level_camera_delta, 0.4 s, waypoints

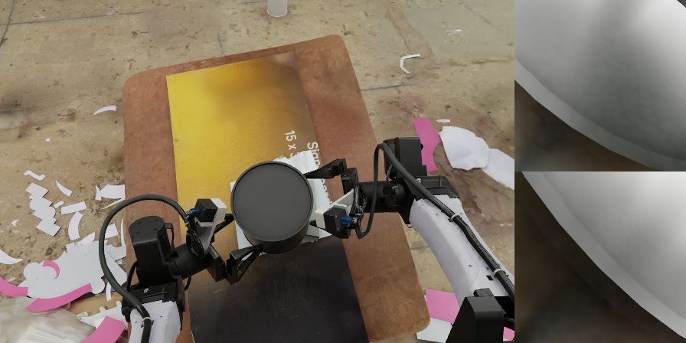R 107 659 377, -88 43 21, -21 -73 65, 92. L -27 678 314, 83 19 53, 56 -27 -78, 92. Camera 1038, 0 83 56, 100 0 0

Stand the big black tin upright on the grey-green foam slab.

R473477498498493504499 L526479500500508490499
